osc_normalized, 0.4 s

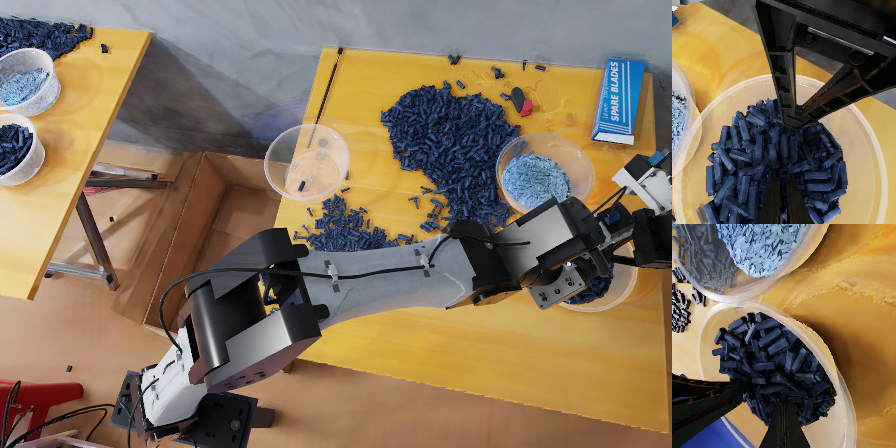R 322 -259 61, -6 53 -84, 26 -81 -53, 2. L 300 -208 63, 35 -61 -72, -84 -54 6, 6. Camera 49 -3 720, 36 18 -92, 20 -97 -11

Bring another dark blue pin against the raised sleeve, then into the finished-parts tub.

[0.000, 0.000, 0.000, 0.000, 0.000, 0.000, 0.66, 0.002, -0.001, 0.000, -0.006, 0.003, -0.002, 0.56]
